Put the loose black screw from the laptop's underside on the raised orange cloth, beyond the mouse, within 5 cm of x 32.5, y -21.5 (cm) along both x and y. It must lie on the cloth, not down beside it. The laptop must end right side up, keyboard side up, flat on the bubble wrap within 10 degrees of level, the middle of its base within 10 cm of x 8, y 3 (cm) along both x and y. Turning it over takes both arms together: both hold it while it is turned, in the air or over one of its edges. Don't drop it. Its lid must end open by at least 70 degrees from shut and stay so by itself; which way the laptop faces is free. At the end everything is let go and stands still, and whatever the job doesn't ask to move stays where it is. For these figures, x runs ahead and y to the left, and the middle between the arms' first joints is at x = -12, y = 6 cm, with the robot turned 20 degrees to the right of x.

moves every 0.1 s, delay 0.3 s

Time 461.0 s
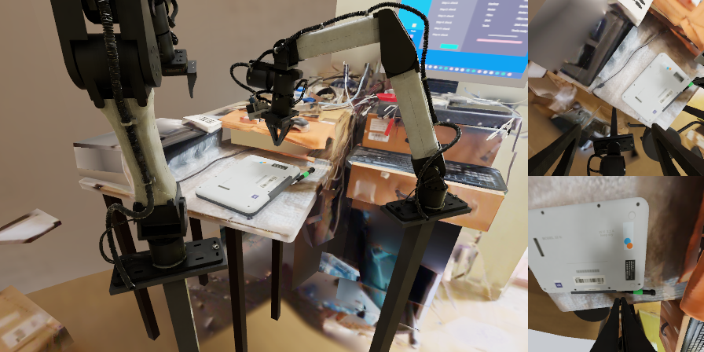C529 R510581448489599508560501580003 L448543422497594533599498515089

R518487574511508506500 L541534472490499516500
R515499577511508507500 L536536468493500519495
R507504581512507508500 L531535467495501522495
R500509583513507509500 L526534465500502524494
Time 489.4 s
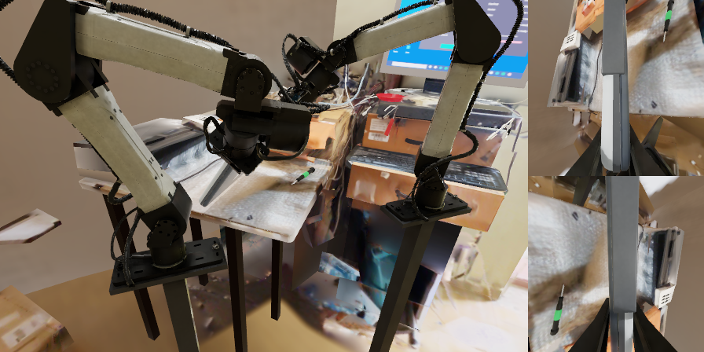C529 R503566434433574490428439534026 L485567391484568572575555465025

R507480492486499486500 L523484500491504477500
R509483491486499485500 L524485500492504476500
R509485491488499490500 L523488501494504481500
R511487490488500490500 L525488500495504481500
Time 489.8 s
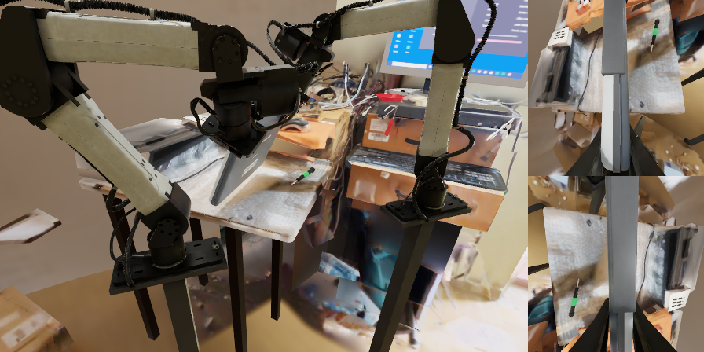C529 R504561434446582484420454538026 L486562390494574567583541462025

R513488489488500489500 L527487501495504479500
R512488490487500488500 L527487501494504477500
R513490489487500487500 L527486501494504477500
R515491489488500488500 L529487501495504478500
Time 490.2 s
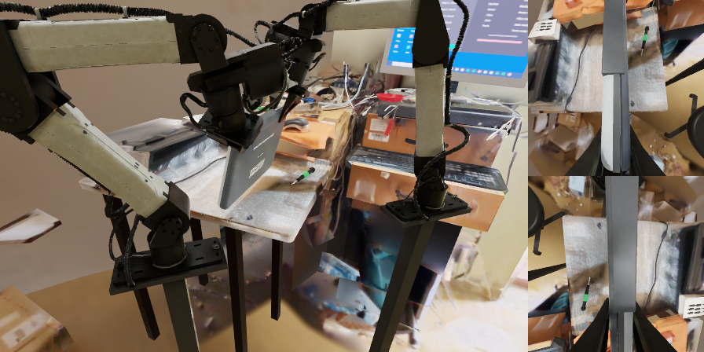C529 R505560434459588477414471541025 L487561390507579561588524459025

R517492488488501489500 L530488502496504479500
R517492489490501491500 L529488502498504481500
R516492489491501492500 L529488503499504483500
R514491490492500494500 L527489503500503485500
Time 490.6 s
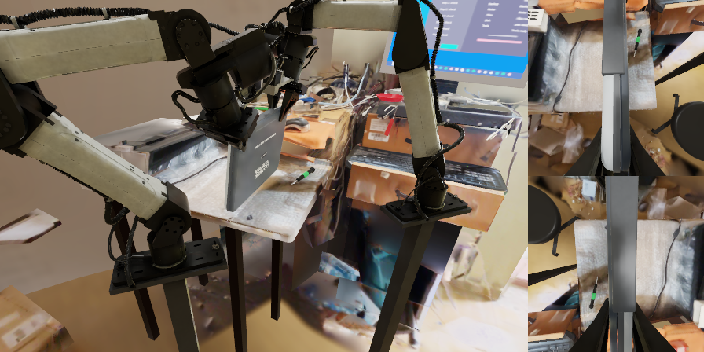C529 R505560433469591471411484543025 L487560389516582555590512458025

R513491491493500495500 L526489504501503486500
R512491492493500496500 L525489504501503487500
R512492492493500497500 L524489504501503487500
R511492492494500497500 L524489505501503488500
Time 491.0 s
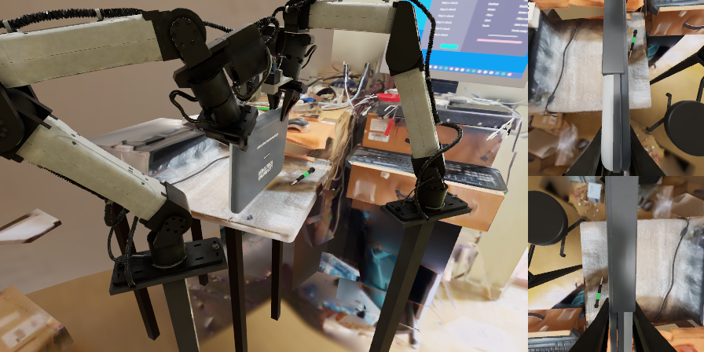C529 R506560433473591469411489544025 L488559389519582553590507457025

R509493492494500498500 L522490505502503489500
R507493492495500499500 L520490504502502490500
R504495492495500500500 L518491504502501491500
R502496493496499501500 L516491504502501491500
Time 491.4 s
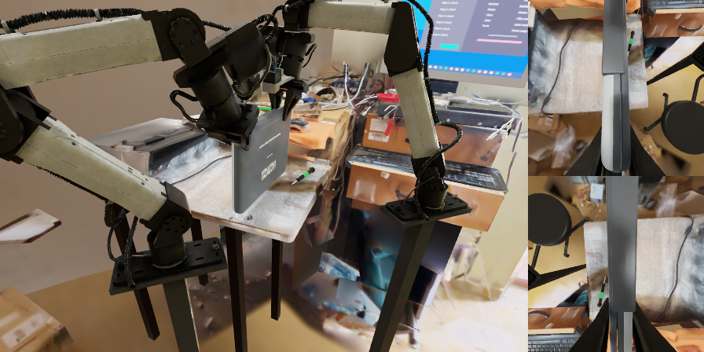C529 R508560433476591467411492545025 L489559389522582552590504456025

R501496493496499501500 L515492504502501492500
R500496494497499502500 L514492504502500492500
R498497495498499502500 L513492504502500493500
R497497495498499503500 L512492505503500494500
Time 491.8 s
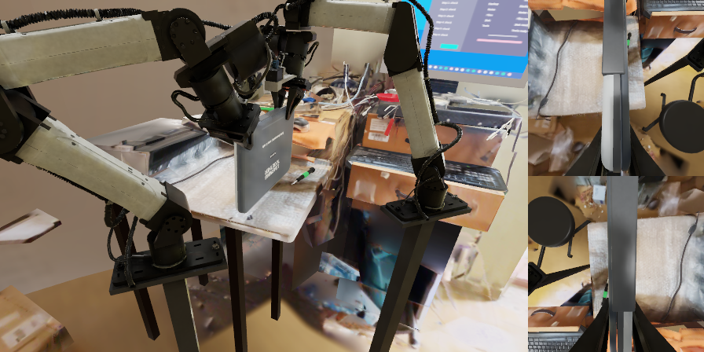C529 R510559432478591466411495545025 L490559389525582552589502455025

R496497496499499503500 L511492505503500494500
R495497496499499503500 L510493505503499494500
R495497497499499503500 L510493505503499494500
R495497497499499503500 L509493505503499495500
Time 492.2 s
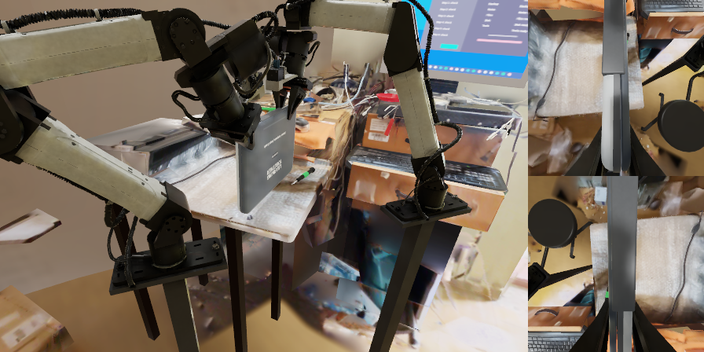C529 R510559432478591465411497546025 L491559389526582551589501454025

R494497498500499504500 L508493505503499495500
R494497499500499504500 L507493505503499496500
R493498499500499504500 L507493505503499496500
R493498500500499504500 L507493505503499496500
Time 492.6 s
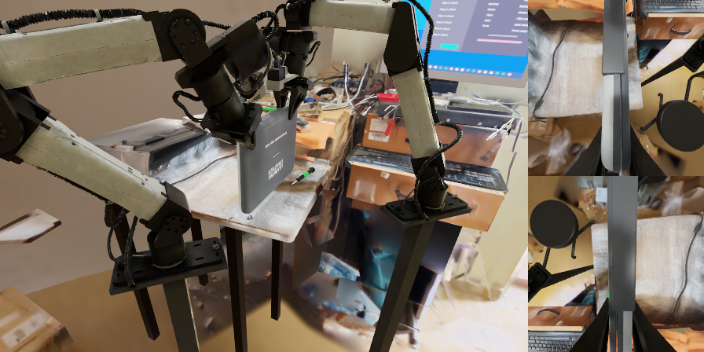C529 R511559432479591464411498546025 L492559389527582551589500454025

R493498500501499504500 L506493505503499496500
R493498499501500504500 L505493505503499496500
R494498499500500503500 L505493505503499496500
R496502500 L504499504502499497500
R497507502 L503504504502499498500
R498512503501500501500 L502511504501500499500
R498517503 L499516503500500500500
R498517503501501501500 L497516502500500501500
R500516503 L495516501500501502500
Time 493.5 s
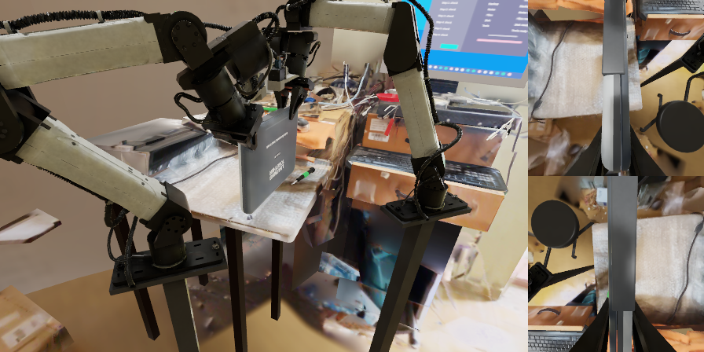C529 R512560432480591463411499546025 L492560389527581551589499454025

R501510502 L496510500
R501509501 L496509500
R501509501 L496508499
R502507500 L496507499
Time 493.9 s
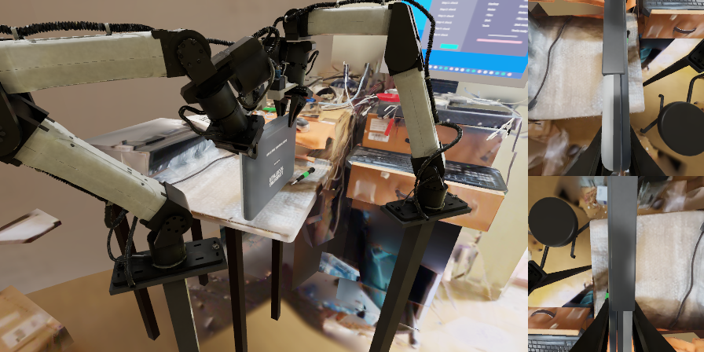C529 R511565433480591463411498545025 L493564390526582551589499455025

R502508500 L496506499
R502509501 L496506499
R501512501 L496507499
R501515501 L497507499
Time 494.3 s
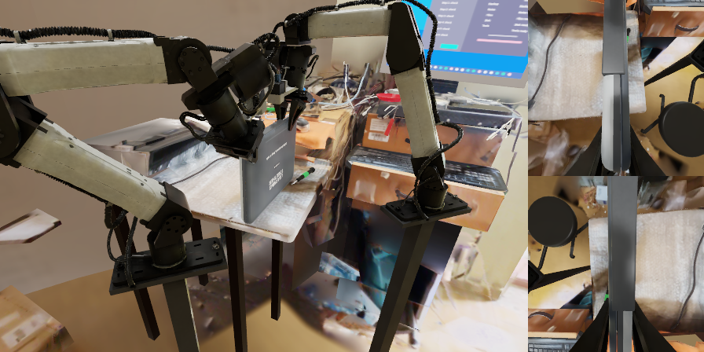C529 R511567433479591463411498545025 L492567390526582552589500455025

R500517501 L497507498
R500517502 L497507498
R499517502 L497507498
R499517502 L497507498
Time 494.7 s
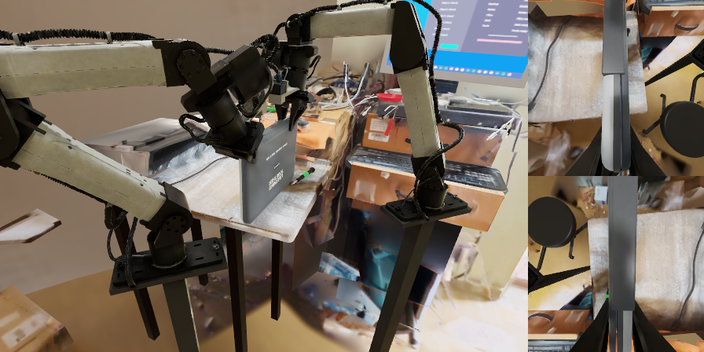C529 R512567433478590464411497546025 L492567390526581552588501453025

R499517502 L497506498
R499517502 L497506498
R499516502501500497500 L498506498497499500500
R499516502501500496500 L498506498497498500500
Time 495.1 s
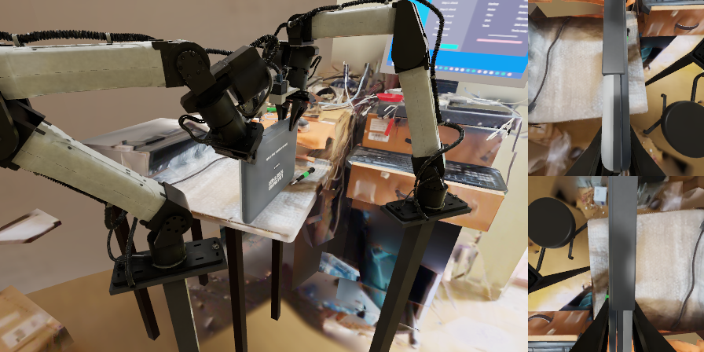C529 R512567433477590464411496546025 L492568390527581553588502453025

R499516503501500496500 L498506498497498500500
R499516503501500496500 L498506498497498500500
R506515505502501494507 L491511493495500504507
R511514507503502491500 L486515490493501508500
R515513509503503490500 L482518487492502511500
R518512510504503489500 L479520484491503513500
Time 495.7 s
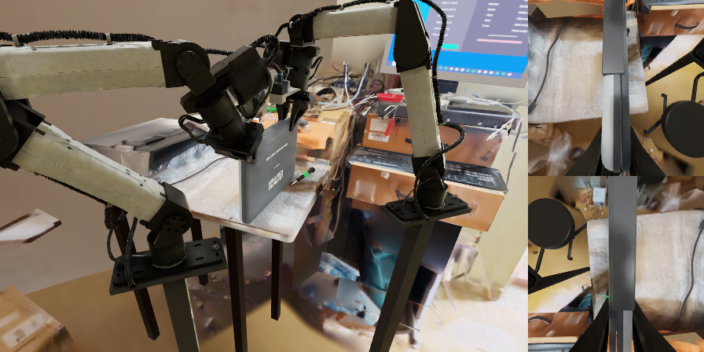C529 R512567433476590464412495547025 L492568390527581553588502453025

R518512510504503488500 L478521484491503513500
R520512511504504487500 L476523483490504515500
R521511512505504487500 L474524481490505516500
R523511513505504487500 L472526479489505518500
R524511513505504486500 L469527478488506519500
R526510513506504485500 L467529477488506521500
R528510513506505484500 L465530476487506522500
R528510513506505484500 L465530475487506522500
R528510513506504484500 L465530476487506522500
R528510513506504484500 L465530476487506522500
R528510514506505484500 L465530476487506522500
R528510514506505484500 L465530476487506522500
R528510514506504484500 L465530476487506522500
R527510514506504485500 L465528476487505521500
R526510514507503486500 L465526477488505521500
R525510513506503486500 L465526478488504521500
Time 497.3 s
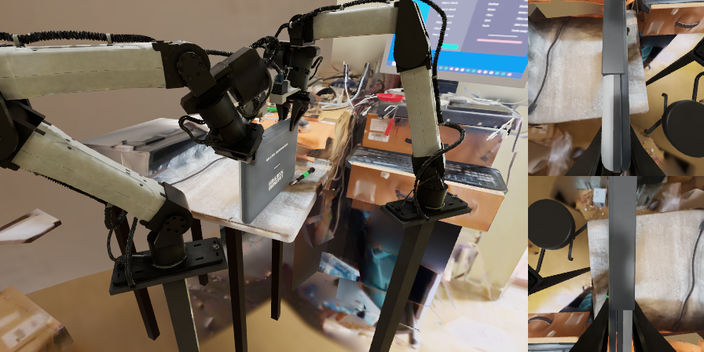C529 R512567433476590463412496547025 L492568390526581552588503452025

R525509513506503486500 L465526478488504521500
R525509513507503486500 L466524478489504520500
R524509513507503486500 L466523478489504519500
R516507510506501488500 L474517484491502514500
R508505508505499491500 L483512490493500509500
R500502506504498493500 L492507495495498503500
R491501504503496495500 L499501500497496499500
R487502506503496495500 L494501501496496497500
R485503508503497495500 L489501503495497495500
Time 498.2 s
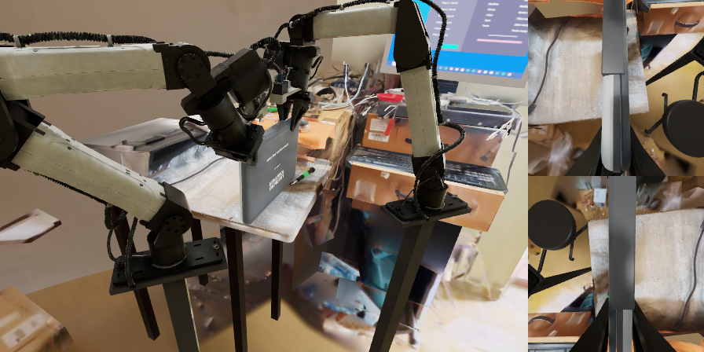C529 R513567432477590463412497548025 L492568390527581552588502452025

R482505509505498497500 L486502503493499493500
R480507511506499500500 L484504504493500492500
R479510511507498501509 L483505504492500491500
R477513513508497501500 L482505503492499490500
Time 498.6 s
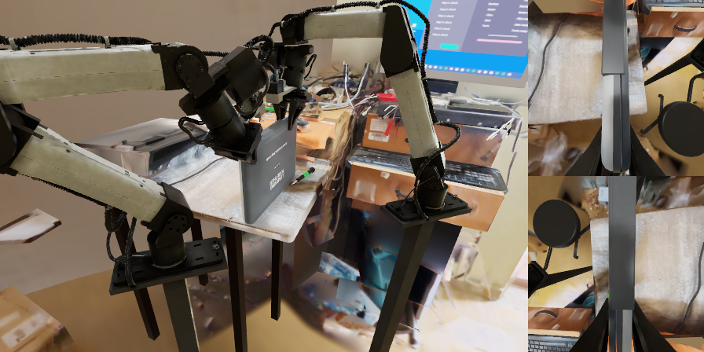C529 R511567434482590461411502546025 L492568391528581551589498454025

R476514513507496501514 L481506503491498490500
R476516513507495500496 L482506503492498490500
R476520512507495499500 L483506502491500490500
R478527511506495498500 L484507501491501489500
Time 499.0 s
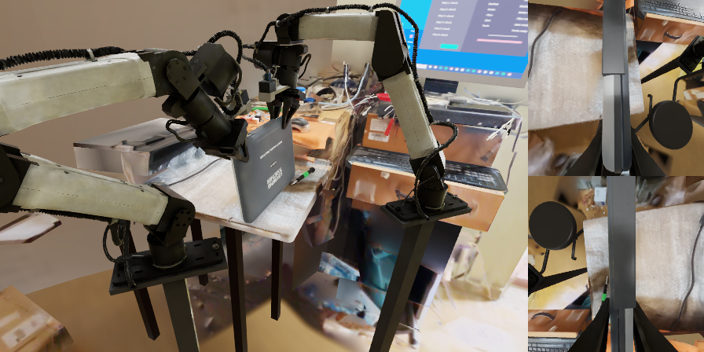C529 R507567437480591463413500549029 L487568394540579546587483453025

R478530511505495497504 L483508501490500489500
R478531511505495496500 L483509501489501489500
R477532511505495496500 L482510501489501488500
R477532510505495497500 L482511501489501488500
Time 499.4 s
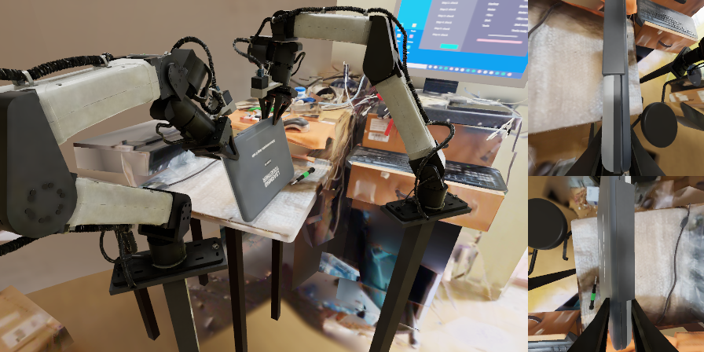C529 R501565440475590465413494549027 L482569397549576543584472454025

R478532510506496498500 L483512500489501489500
R478532509506496498500 L483513500490502491500
R478533509506496498500 L482515500491502493500
R477535510507496499500 L481516500491503494500
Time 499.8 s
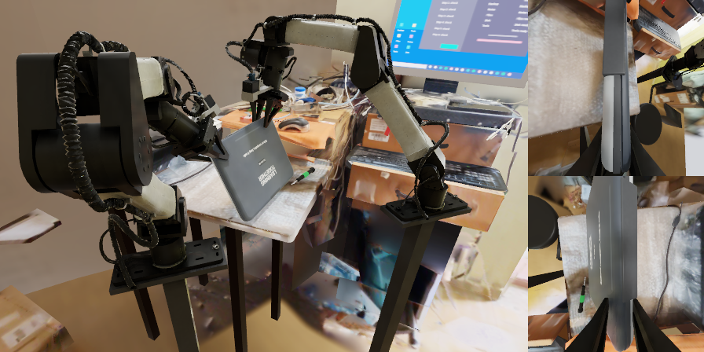C529 R494568444472590467413491549030 L475571400561570537579454458025

R477539510507496499505 L483516499492504494500
R474541511507496500505 L483517499493504495500
R473544512507496500505 L483519498493504497508
R472545512507496500500 L484520498494505498500
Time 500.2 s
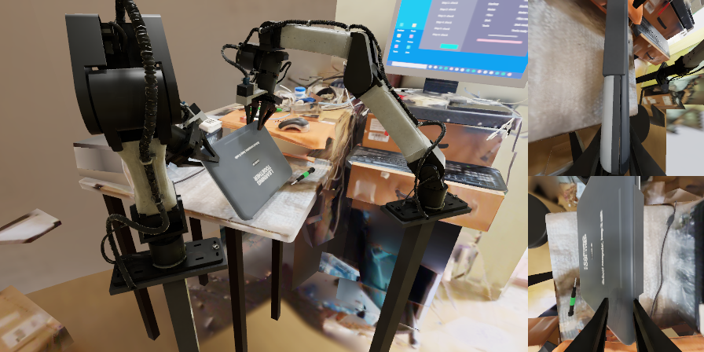C529 R490570446470590468413488548031 L470575403568565534573443463026

R474545511507496500500 L485521497495506500509
R476544509507496500500 L486522496495506503500
R479544508507496499500 L488522495496506505514
R480545507506496498500 L489523494497507506500
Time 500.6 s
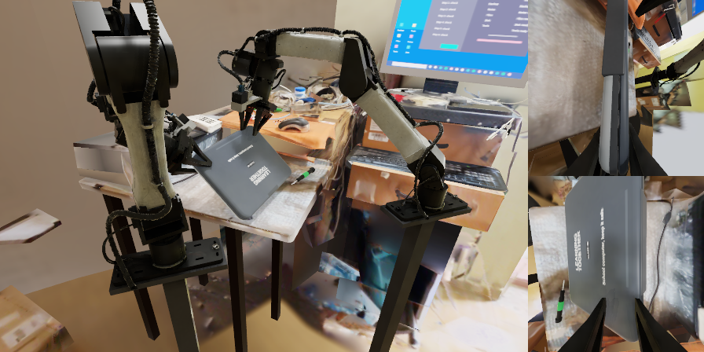C529 R486576449468589469414485548037 L464580406576557531565431468028

R482539506507496503523 L492519493495505502496
R482531506508496508523 L500508492493501494494
R485516504510496511517 L501506493494501494495
R481489505514496516506 L500509493494501495495
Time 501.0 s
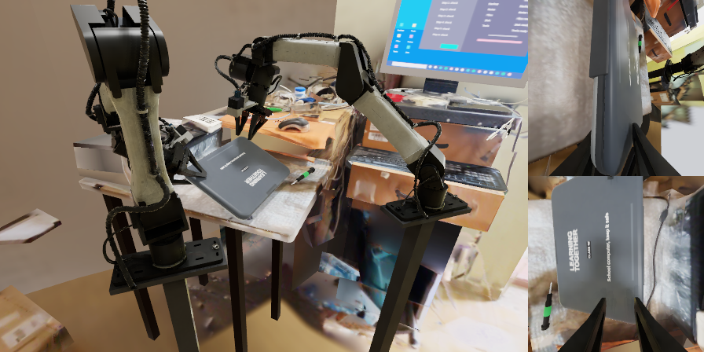C529 R482580450466589470414483548043 L459589408573562529568437463042

R485476504516496517500 L499510494495501496507
R492476502515497516500 L498512494496502498500
R502484497514497514500 L498512495497502499500
R505492495513497512500 L499512495498503500500
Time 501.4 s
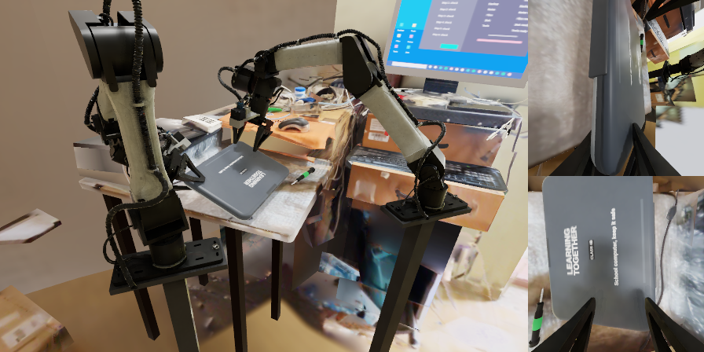C529 R483584449462587470415479548065 L458592408576559528565432466042

R500497499512497510500 L500510494498503501500
R497500502513498510495 L500510494498504502508
R496504503512498509495 L501509494499504502500
R499507502512498508500 L501509494499504502500
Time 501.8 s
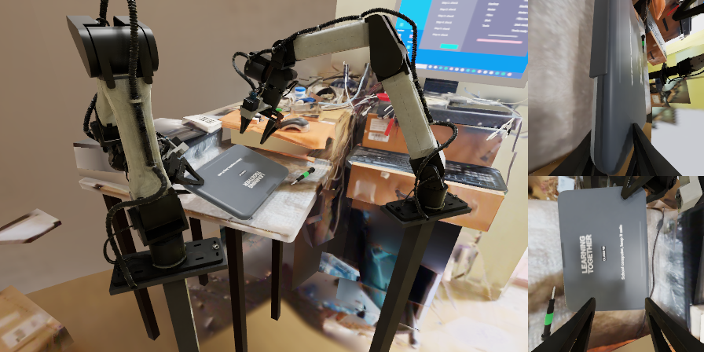C529 R489577445454585474417469546065 L457595408577557528563429469043

R496504504512498508500 L502507494498504502500
R493503506511498507500 L502507493498504502500
R493503506511498507500 L502507493498504502500
R494505506511498507500 L502507493498504502500
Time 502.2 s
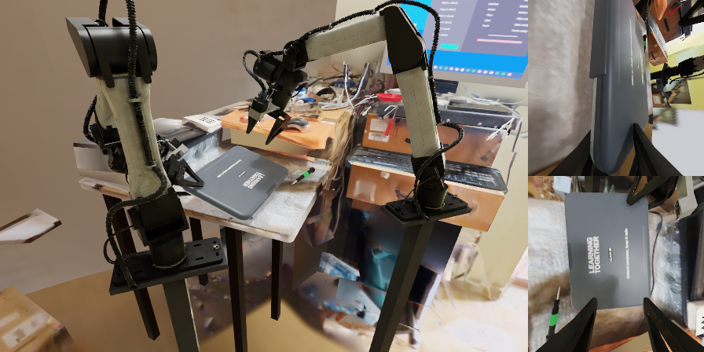C529 R493577443450583476418464545061 L457596409577557528564430469044

R496506505511499506500 L502507493498504502500
R495505505511499506500 L502507493498505502500
R492504507510499506500 L502507493498505502500
R490504508510499505500 L502507493498505502500
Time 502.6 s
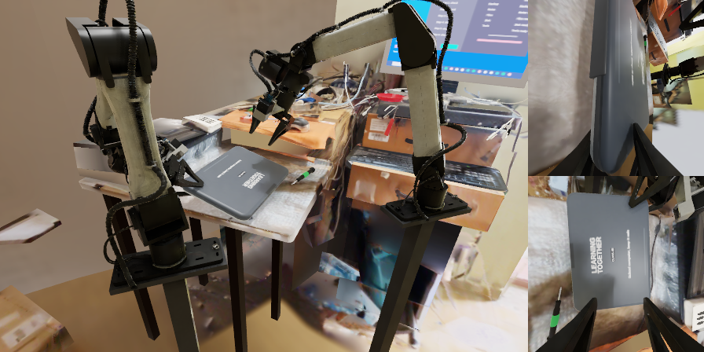C529 R495577441447581477420460544061 L457596409577557529564430469044

R489504509509499504500 L503506493498505502500
R489505509509499503500 L503506493498505502500
R490505508509499503500 L503506493498505502500
R490505508509499503500 L503506493498505502500
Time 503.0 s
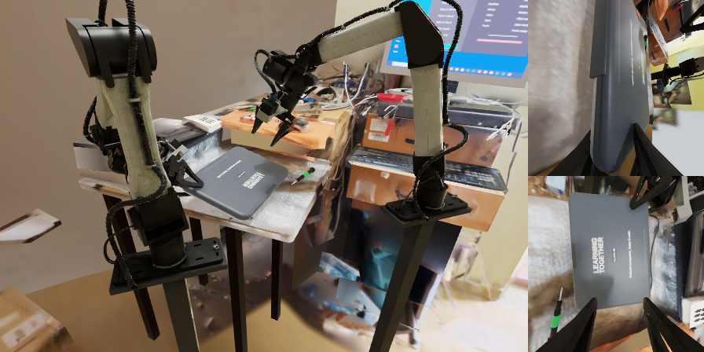C529 R496576441444580478421457544061 L457596409577557529564430469044

R491505508508499502500 L503506493498505502500
R493504507507499501500 L503506493498505502500
R495503505505500501500 L503506493498505502500
R497504503503500500500 L503506493498505502500
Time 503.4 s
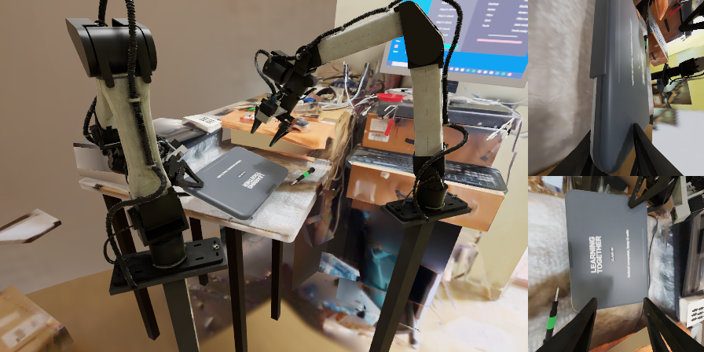C529 R496577442443580480422455542061 L457596409577557529564430469044

R498504500 L503506493498505502500
R499504498 L503506493498505502500
R500503497 L503506493498505502500
R500503497 L503506493498505502500
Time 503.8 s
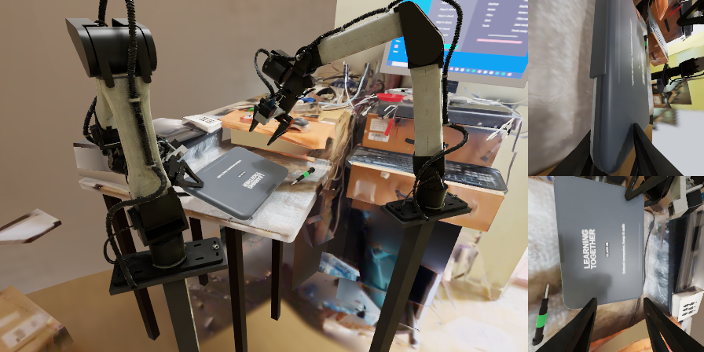C529 R494576444441580485423451540061 L457596409577557529564430469044

R500503498 L503506493498505502500
R500503498 L503506493498505502500
R500503499 L503506493498505502500
R500503499 L503506493498505502500
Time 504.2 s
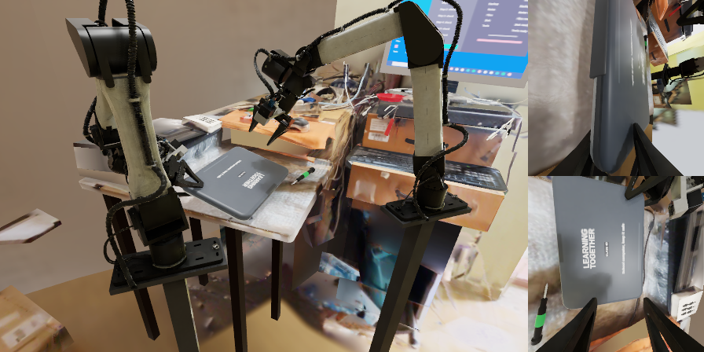C529 R494576444442580485423451539061 L457596409577557529564430469044

R500503499 L503506493498505502500
R501503499 L503506493498505502500
R501502499 L503506493498505502500
L503506493498505502500
L503506493498505502500
L503506493498505502500
L503506493498505502500
L503506493498505502500
L502509494498505502514
L501511495498505502500
L504507494495503498500
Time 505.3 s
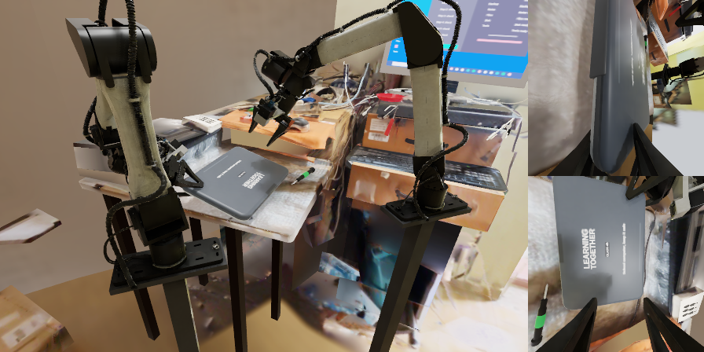C529 R494577444442580485422451539061 L457597409577557529564430469044

L509498492492500492494
L510497491490499490495
L510497489489498490495
R503503489502501502500 L513492486488498491520
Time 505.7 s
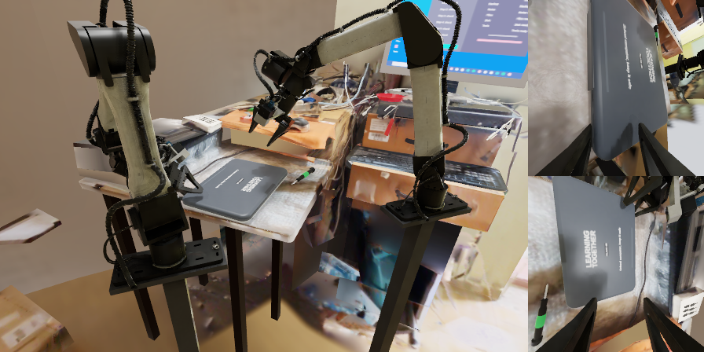C529 R494577444442580485422451539061 L454602411572563529569440460056

R507507479505502503500 L516488484488498492520
R510508468508504505500 L510491483487499494512
R507495469513506511500 L503495484487499497500
R498483482514508514500 L500495485486498497500
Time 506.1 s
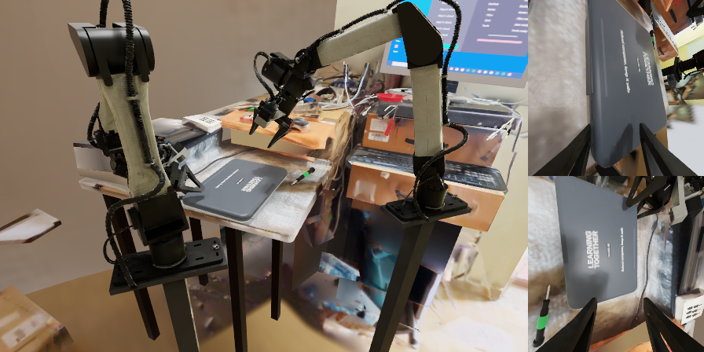C529 R496580441444581483421453539061 L455601412574559531567438458066

R496482486515510516495 L498495485487498497500
R495486486515511516495 L494495486487498498500
R498489487513511514500 L493494486487498498500
R496492488513511515500 L491494486487499498500
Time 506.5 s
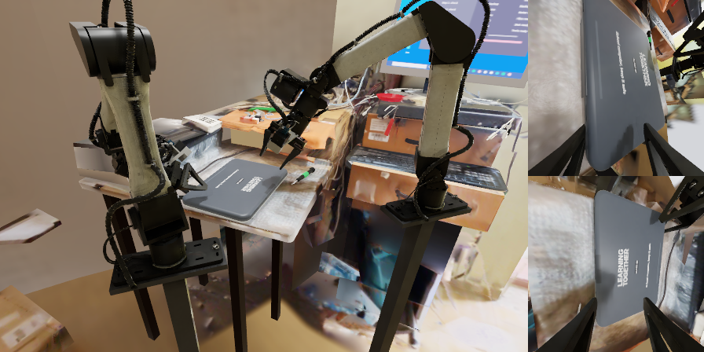C529 R502587427446583486419453535061 L456601412575559531566439457071

R493495491514512517500 L492494485487499497500
R492503497513512516500 L493493485486499496500
R488505504512512516500 L494493483485499495500
R482500514510512517495 L495487481486499496500
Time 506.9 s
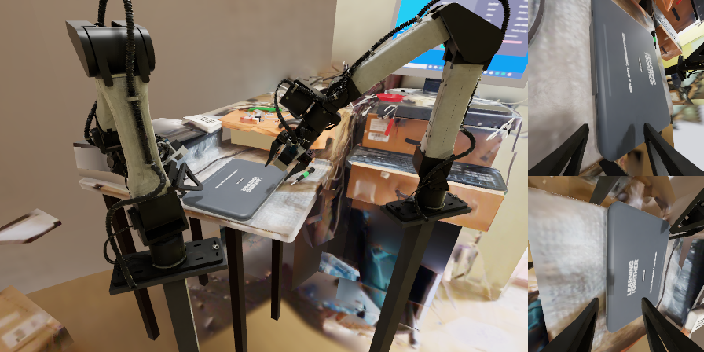C529 R506591417441581497423445531056 L452601413571562533570443456072

R480501515508511516495 L496481480486498496500
R482501514507509514500 L499468477487498498500
R484498512506508513500 L501455477489498501500
R484493510505507512500 L494448477490498501500
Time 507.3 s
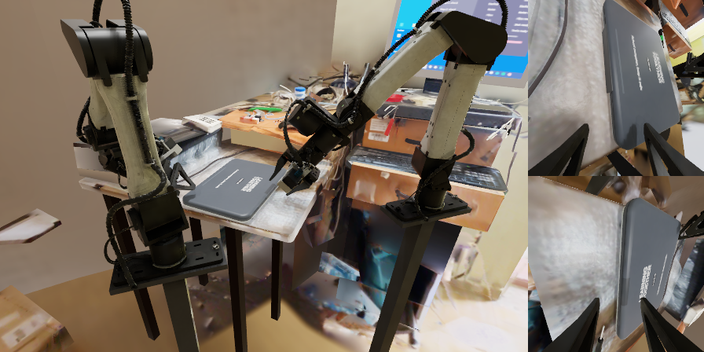C529 R508598413438578506426439529054 L447601414568565535573448455072

R485490509504506512500 L488450477489498500500
R487489509503505510500 L492463475486498496500
R490489509503505509500 L493467473485499494500
R490488508502505508500 L491466473486499494500
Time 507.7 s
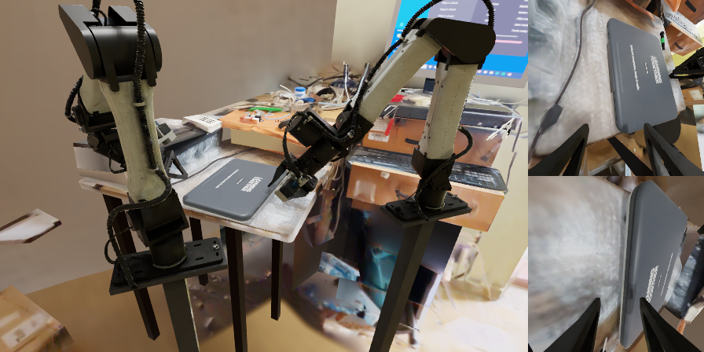C529 R506603415434575511430434528052 L441590415560570540579460453072

R492489508502505508500 L489466475487498494500
R492490508502505507500 L489468476487499493500
R493490508502505507500 L493472475486499491500
R493490507502505506500 L496475475486499490500
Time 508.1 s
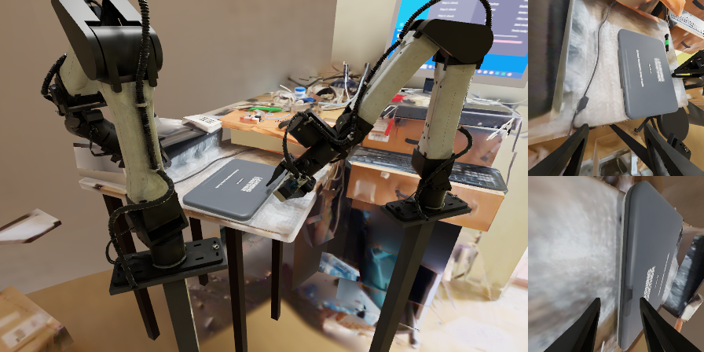C529 R505603415433573511432433528052 L432582415553573542582468453072

R495492505501504504500 L500477475486499490500
R497495503501502503500 L505480476486499489500
R498497501 L507482477486499488500
R499498500 L510485477486498487500
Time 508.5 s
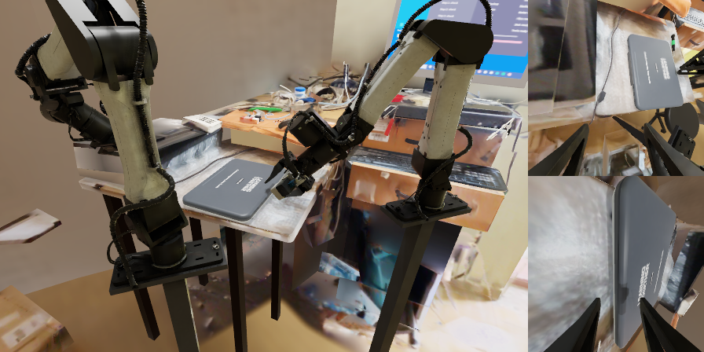C529 R504602416430570515435429529052 L423575415548576544584474453072

L511486477486498487500
L512487478486498487500
L511486479486498487500
L512487479486498487500
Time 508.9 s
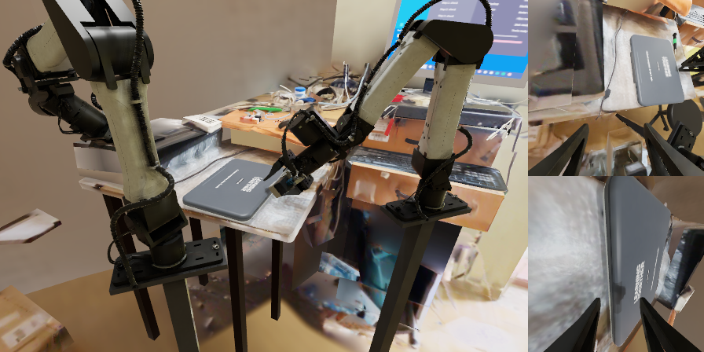C529 R503601417429568516437428530052 L419572414546577544584477452072

L512487478486497487500
L512487478487497487500
L514488478487497487500
L516490479486497486500
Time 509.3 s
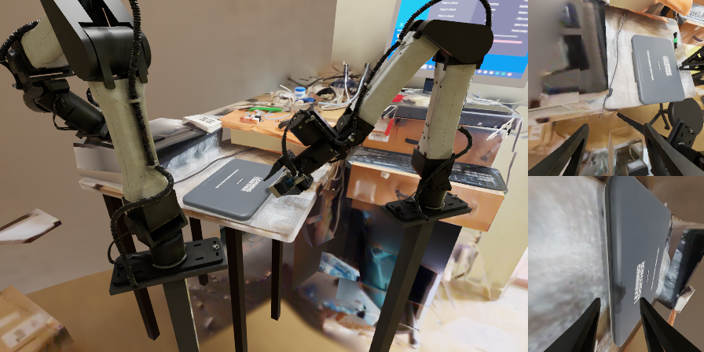C529 R503601417429568516437428530052 L417570414546577544585478451072

L518492479486497486500
L518492479486497486500
L518492479486497486500
L518492479486497486500
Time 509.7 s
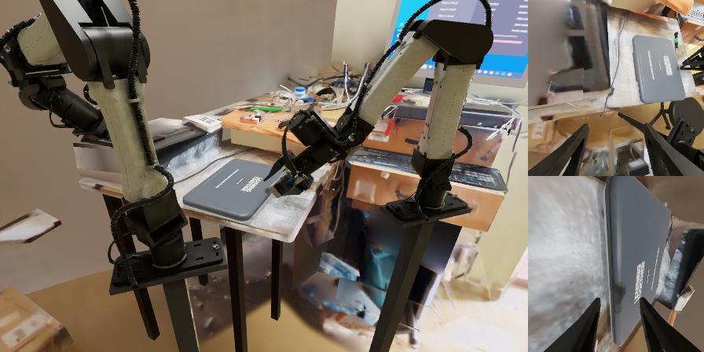C529 R503601417429568516437428530052 L416569414545578544585478452072

L518492480487497486500
L520493482489498486500
L520494484490498487500
L519494487492499489500
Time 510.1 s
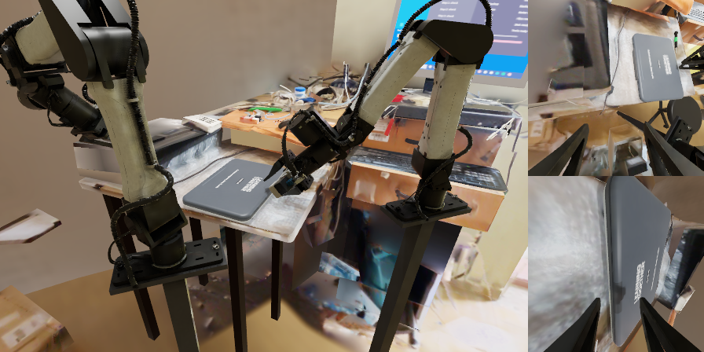C529 R503601417429568516437428530052 L415568413545578542585477453072

L516494490494499491500
L513495492496500493500
L510496494497500495500
L507497496498500496500
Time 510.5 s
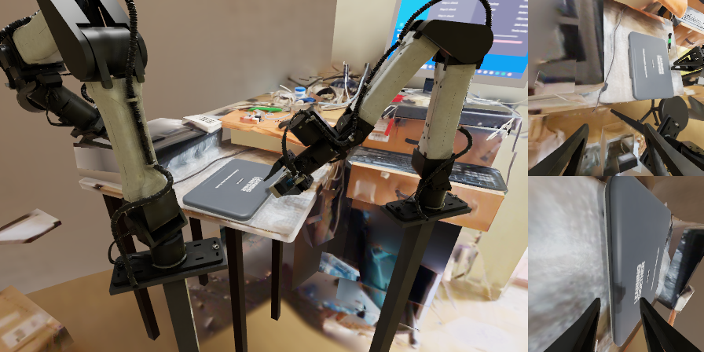C529 R503601417429568516437428530052 L417568411549578539584469456072

L504498498
L502499499
L502499499
hold
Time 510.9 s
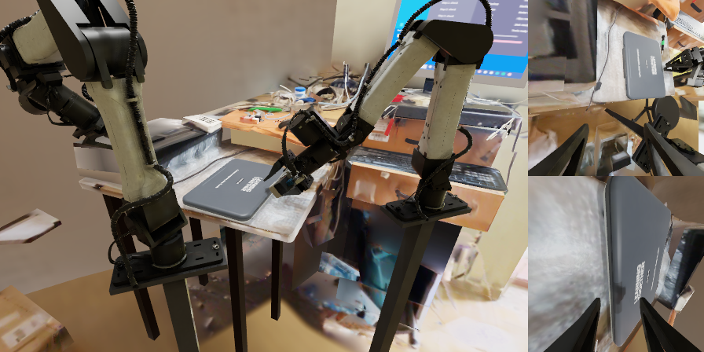C529 R503601417429568516437428530052 L419567409553577536583464457072

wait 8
R495501502
R489501505
R486501507
R483500508
R482498507
R482495508
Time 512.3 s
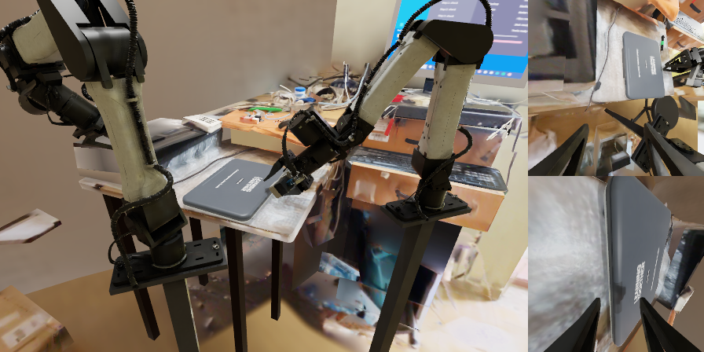C529 R503601417429568516437428529052 L419567409553577536583463457072

R483493509
R483493510
R484494511
R481490512
